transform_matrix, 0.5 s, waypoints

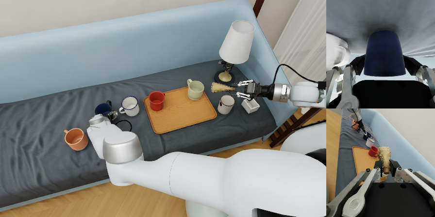R 467 -41 270, 61 73 -31, 74 -39 55, 21. L 657 532 45, 74 -2 -67, 0 100 -4, 88. Camera 12 406 974, 52 -17 -84, -31 -95 0
right matrix: -0.280 0.745 0.606 0.467 0.561 -0.385 0.733 -0.041 0.779 0.545 -0.310 0.270; gripper: 0.021
left matrix: -0.671 -0.004 0.741 0.657 -0.030 0.999 -0.021 0.532 -0.741 -0.036 -0.671 0.045; gripper: 0.088

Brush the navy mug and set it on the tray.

right matrix: -0.288 0.738 0.610 0.468 0.559 -0.388 0.733 -0.041 0.777 0.553 -0.300 0.271; gripper: 0.000
left matrix: -0.599 0.106 0.793 0.653 0.145 0.989 -0.023 0.491 -0.787 0.101 -0.608 0.145; gripper: 0.048
